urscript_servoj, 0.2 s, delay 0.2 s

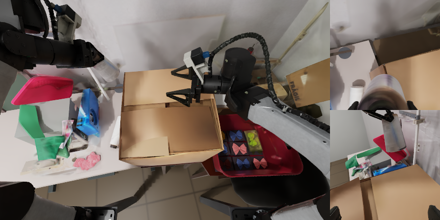R joints 22 105 78 10 -58 -7, 401 8 470, 15 98 -16, 98 -17 -13, 93. L joints -1 105 118 -62 18 -3, 464 251 514, 62 -32 -72, -18 -95 27, 49. Camera 112 31 850, 45 0 -89, 0 -100 0
servoj([0.3860, 1.8337, 1.3627, 0.1700, -1.0090, -0.1257]) # right
rq_move(1) # right
servoj([-0.0141, 1.8285, 2.0591, -1.0886, 0.3186, -0.0494]) # left
rq_move(122) # left

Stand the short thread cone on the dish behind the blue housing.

servoj([0.3344, 1.6656, 1.2338, 0.0250, -0.8931, -0.1318]) # right
servoj([0.0459, 1.8315, 1.9380, -0.9149, 0.1853, -0.0328]) # left
rq_move(238) # left
